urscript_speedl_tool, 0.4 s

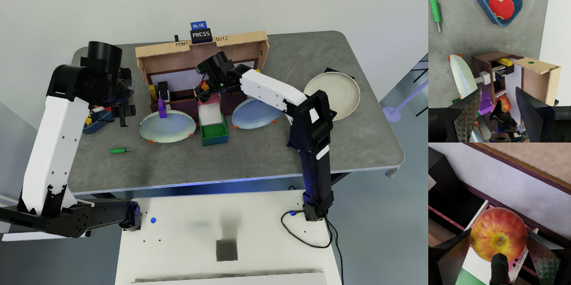R -33 693 599, -42 77 48, 76 0 65, 69. L -241 516 427, -4 82 57, -8 -57 81, 48. Camera 819, -1 88 47, 100 1 0

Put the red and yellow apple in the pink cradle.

speedl(in_tool([-0.012, 0.000, 0.015, 0.00, 0.00, 0.00]), a=5) # right
rq_move(171) # right
speedl(in_tool([0.001, 0.001, -0.001, 0.00, 0.00, 0.00]), a=5) # left
rq_move(115) # left
